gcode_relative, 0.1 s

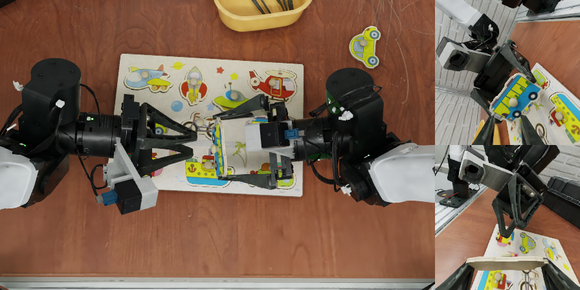R 228 -12 97, -5 98 -18, 97 9 21, 79. L 226 41 117, -2 -98 -19, -44 18 -88, 29. Camera -2 5 850, 30 -1 -96, 0 -100 1

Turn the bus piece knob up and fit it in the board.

T1 G91 G1 X0.1 Y-0.2 Z-0.4 A0.0 B0.1 C-0.1 S37.6
T2 G91 G1 X0.1 Y0.3 Z-0.4 A0.0 B0.0 C0.0 S30.3
